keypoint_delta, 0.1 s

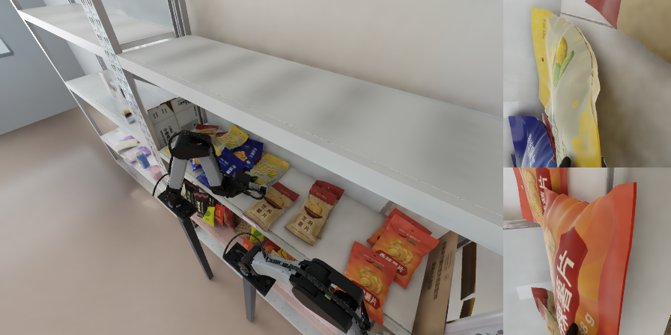R 363 829 163, 59 26 76, -17 97 -20, 17. L 19 815 702, 60 37 71, -9 91 -40, 16. Camera 846, 0 72 69, 100 0 0

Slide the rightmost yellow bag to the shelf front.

R500500500499504499501496501 L500500500500496502500504498
